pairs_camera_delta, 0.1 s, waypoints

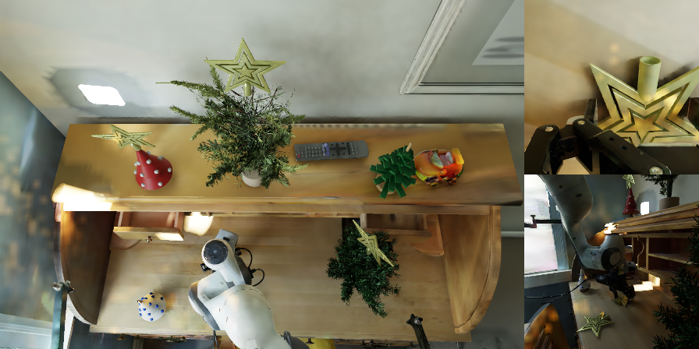R -138 312 1419, -2 29 96, -91 39 -13, 81. Camera 1413, -4 -42 -91

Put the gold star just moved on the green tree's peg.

position x=+0 y=-2 z=-7 rotation rx=-0.7 ry=+0.0 rz=+0.1 grip=-38
